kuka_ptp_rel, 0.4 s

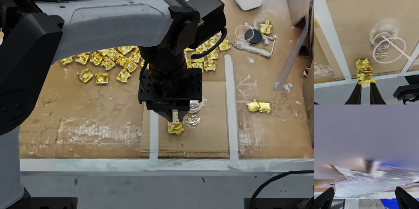R joints -97 93 82 -87 -55 -103, 105 -529 240, 83 -2 -56, -1 -100 4, 94. L joints -49 109 73 -58 15 -46, 181 -27 54, -23 -12 -97, -4 -99 14, 15. Camera -114 0 721, 43 1 -90, 1 -100 -1

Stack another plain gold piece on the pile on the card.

R: GRIP(94.6)
L: PTP_REL {A1 -0.30, A2 -0.09, A3 -0.88, A4 0.86, A5 0.02, A6 -0.31}
L: GRIP(10.4)
